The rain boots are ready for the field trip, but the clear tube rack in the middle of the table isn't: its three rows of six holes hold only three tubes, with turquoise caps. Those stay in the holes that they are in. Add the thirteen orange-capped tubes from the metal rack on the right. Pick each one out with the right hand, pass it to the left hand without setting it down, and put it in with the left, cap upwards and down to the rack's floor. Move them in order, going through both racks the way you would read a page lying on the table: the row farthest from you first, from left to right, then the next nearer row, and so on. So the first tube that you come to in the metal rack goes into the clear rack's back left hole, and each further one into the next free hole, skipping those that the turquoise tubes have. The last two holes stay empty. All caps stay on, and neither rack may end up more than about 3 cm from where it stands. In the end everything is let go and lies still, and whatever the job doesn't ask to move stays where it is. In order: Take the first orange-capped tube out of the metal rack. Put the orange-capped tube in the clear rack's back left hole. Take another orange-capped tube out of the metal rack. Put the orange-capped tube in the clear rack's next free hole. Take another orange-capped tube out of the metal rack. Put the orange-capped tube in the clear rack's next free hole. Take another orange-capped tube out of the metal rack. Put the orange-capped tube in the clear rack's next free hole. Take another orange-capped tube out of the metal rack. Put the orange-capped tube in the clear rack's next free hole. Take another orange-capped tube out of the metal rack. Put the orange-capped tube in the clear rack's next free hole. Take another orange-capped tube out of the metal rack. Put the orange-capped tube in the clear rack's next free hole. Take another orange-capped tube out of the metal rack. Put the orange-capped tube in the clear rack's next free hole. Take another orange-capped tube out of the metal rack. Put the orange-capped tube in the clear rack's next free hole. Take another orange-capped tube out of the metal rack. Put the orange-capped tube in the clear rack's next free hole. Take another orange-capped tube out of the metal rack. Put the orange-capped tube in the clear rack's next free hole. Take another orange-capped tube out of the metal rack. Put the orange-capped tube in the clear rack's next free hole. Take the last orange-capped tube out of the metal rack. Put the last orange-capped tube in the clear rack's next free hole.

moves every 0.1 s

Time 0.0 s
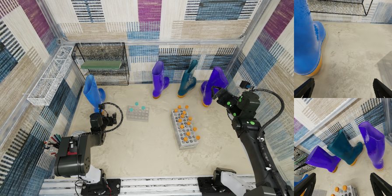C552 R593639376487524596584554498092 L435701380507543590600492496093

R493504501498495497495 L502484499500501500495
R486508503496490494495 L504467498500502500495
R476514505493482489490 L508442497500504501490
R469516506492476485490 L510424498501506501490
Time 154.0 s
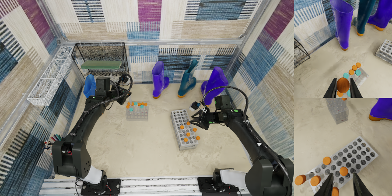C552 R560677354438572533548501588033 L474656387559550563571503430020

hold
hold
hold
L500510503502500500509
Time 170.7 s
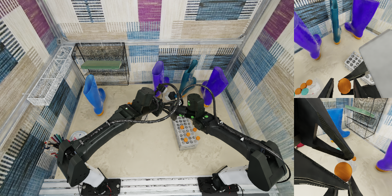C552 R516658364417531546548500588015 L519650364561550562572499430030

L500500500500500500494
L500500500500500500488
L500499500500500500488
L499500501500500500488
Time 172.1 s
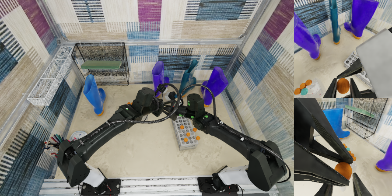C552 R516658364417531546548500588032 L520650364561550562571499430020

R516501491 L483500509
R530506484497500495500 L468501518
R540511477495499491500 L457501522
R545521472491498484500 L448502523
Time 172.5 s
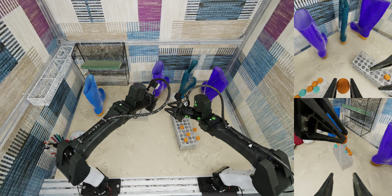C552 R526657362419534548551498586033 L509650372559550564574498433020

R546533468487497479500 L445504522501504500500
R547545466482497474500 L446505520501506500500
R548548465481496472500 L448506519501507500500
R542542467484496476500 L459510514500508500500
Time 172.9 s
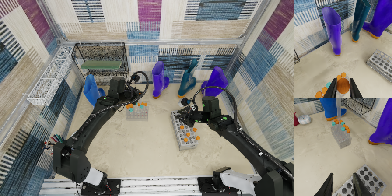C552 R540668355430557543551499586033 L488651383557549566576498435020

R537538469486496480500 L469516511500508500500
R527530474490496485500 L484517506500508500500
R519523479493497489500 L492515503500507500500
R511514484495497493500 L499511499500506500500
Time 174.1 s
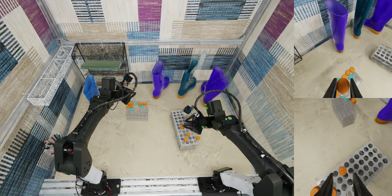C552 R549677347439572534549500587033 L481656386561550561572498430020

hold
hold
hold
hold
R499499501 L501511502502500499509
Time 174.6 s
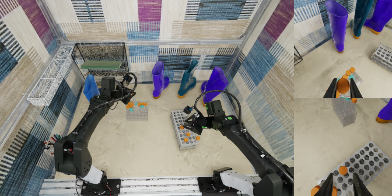C552 R549677347439572533548500588033 L481656387562549562571498430020

R499498501 L501521504503500499500
R497502503501500501500 L501532503
R495507505 L501530504503500499500
R494512505 L501523504504500499500
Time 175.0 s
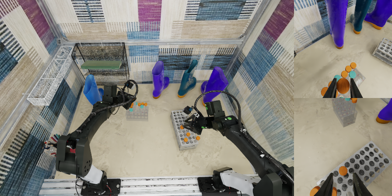C552 R549678347439572534548500588033 L481669386562550561571497430020

R494515505 L501517505504500499500
R494514505 L501512505504500499500
R494513505 L501511505504500499500
R495513505 L501514504
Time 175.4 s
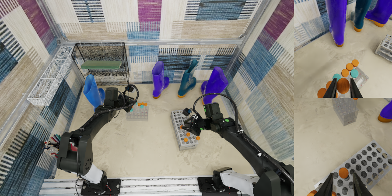C552 R548682347438571534548500588033 L481675386562549561571498430020

R496513505 L501517503
R497512505 L501517503
R497510505 L501514503
R497509504 L501510503
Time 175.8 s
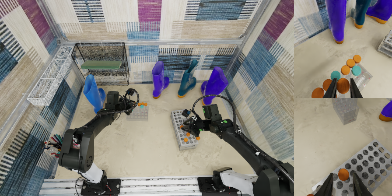C552 R548685348438571534548500588033 L481682386562549561571498430020

R497508503 L501507503
R497507503 L501505502501499500500
R498507503 L500505501
R498507503 L500506501
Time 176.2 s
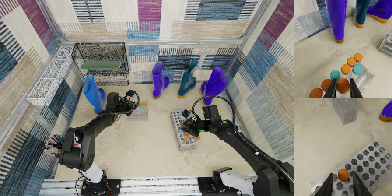C552 R548686348438571534548500588033 L481685386562549562571498430020

R498507502 L500508500499500500500
R498507502 L500508501
R498506502 L500505501
R498505503
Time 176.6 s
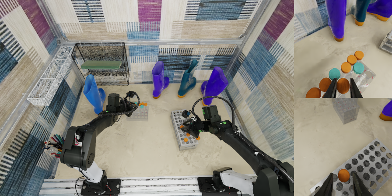C552 R548687348438571534548500588033 L481687386562549561571498430020

R498504503
R498504503
R499504502
R500503502
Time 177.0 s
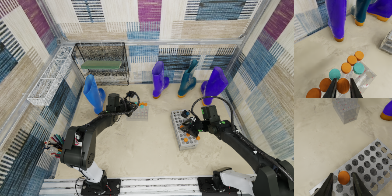C552 R547687348438571534548500588033 L481687386562549561571498430020

R501502501
hold
hold
hold
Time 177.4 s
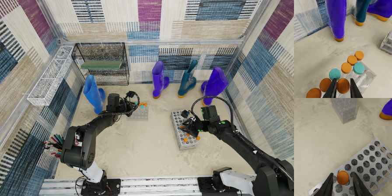C552 R548688348439571534549500587033 L481687386562549561571498430020

hold
R498500500
R497500501
R497499501
R499499501
R500498501
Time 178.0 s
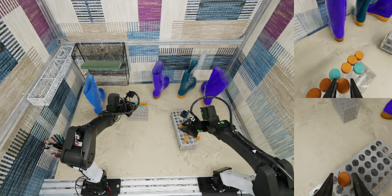C552 R547688348439572534549500587033 L481687386562549561571498430020

R500497501
R500497501
R500498501
R500498501
R500498501
R500497501
R500498501
R500498501
R500498501
R500498501
R500498501500500500494 L500500499500499500520
R500498501500500500494 L500500499500499500520
R500498501500500500488 L500498499500500500512
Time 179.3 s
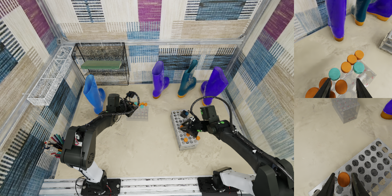C552 R547688348439572534549500587026 L481687386562549561571498430039

R500498501500500500488 L500496499
R500499500500500500488 L499485498500500500500
R500500499499500500489 L498474497
R501493498498500499494 L503459491503499498500
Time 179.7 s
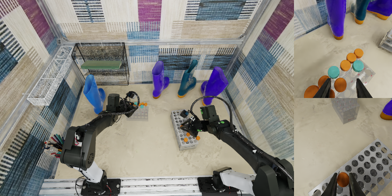C552 R547688348439572534549500587019 L481687385562551560571497430039

R501485497498500499494 L509445487508499495500
R502469498498500499494 L520450477512499491500
R504459496497500499504 L528464470513498489500
R505447496 L534482464512498488500
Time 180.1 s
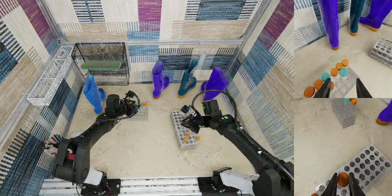C552 R547676350439571534549500587020 L486676377566540564570498429039

R505442493497500499500 L534484467514497487500
R504438493496500499500 L531476471517495486500
R503438492494500498500 L530469473519494485500
R482457503494500498500 L529466473520494484500
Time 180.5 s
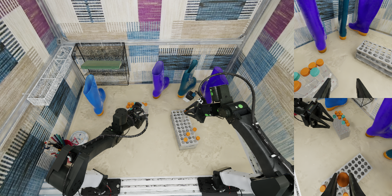C552 R546649352438568539549495587020 L498677364571528565568498427039

R463476512493501499500 L528466473520493483500
R444504519492501498500 L526469479518493484500
R437517527493502498500 L524471484516493485500
R445518529496504499500 L517474497512493488500
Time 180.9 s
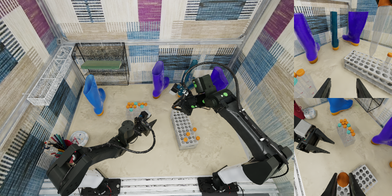C552 R528648357438572531545501589020 L509674354573511567568500426039

R453511528500504500500 L512482504508494491500
R468503523502504501500 L509485511505495494500
R476499517503503502500 L510486515504496495500
R487498511502503501500 L513483518503496495500
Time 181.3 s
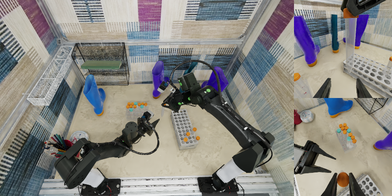C552 R518651363439572532547502588020 L513675357572508569569500428039

R493500507 L515482518504497495500
R495500506 L515484517503497496500
R496502504 L515486515503498497500
R496502504 L513487513503498497500
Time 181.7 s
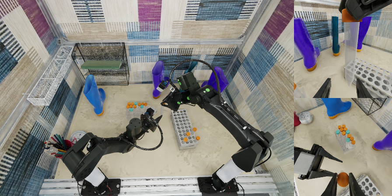C552 R518650364439572533549501587020 L517673362571507570570500429039

R496503503 L511487511502498497500
R496502503 L508488507502498497500
R497501502 L505488504502498497500
L504489502502499497500
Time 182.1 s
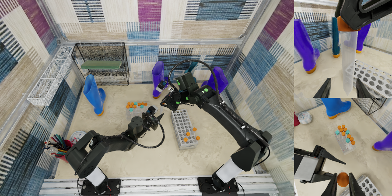C552 R517651364439572533549501587020 L518673364571506570570500429039

L504490502502499498500
L504490502502499498500
L504489502502499497500
L503491501502499498500
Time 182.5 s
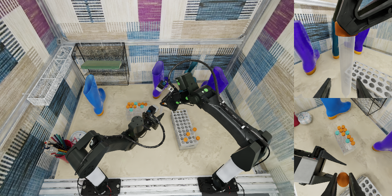C552 R517651364439572534549501587020 L519672364571504570570500429039

L502494501
L500497501
hold
hold
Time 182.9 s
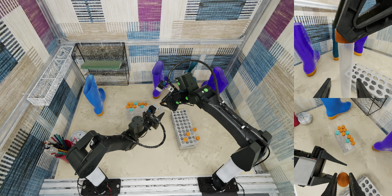C552 R517651364439572534549501587020 L519670364570503571571500430039

hold
hold
L500500500500500500494
L500500500500500500494
L500500500499500500488
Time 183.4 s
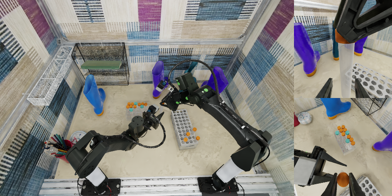C552 R517651364439572534549501587020 L519670364570503571571500430033

L500500500499500500488
L500500500500500500488
L500501499500500500488
L500501500500500500488
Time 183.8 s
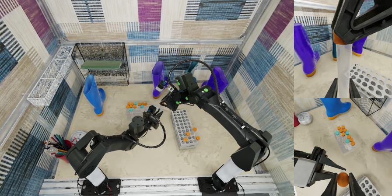C552 R517650364439572534549500587020 L520670364571503571571500429016

L499502500499499500490
L498502501499499500492
L499502501499500500495
L498502501500499500495
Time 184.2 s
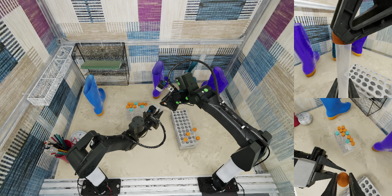C552 R517650364439572534549500587020 L520670364571503571571499429014

L499502500500500500504
hold
hold
hold
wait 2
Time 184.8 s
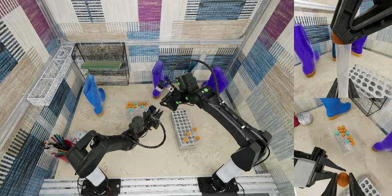C552 R517650364439572534549500587020 L520670364571502571571499429014

L500502499
L500502499
L500502499
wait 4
R499499501501500501515
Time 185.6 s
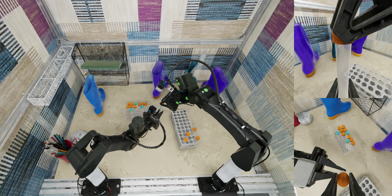C552 R517651364439572534549501587021 L520670364571502571571499429014

R499497502502499502515
R497494504505499508511
R496492505509499513500
R497493503512499520500
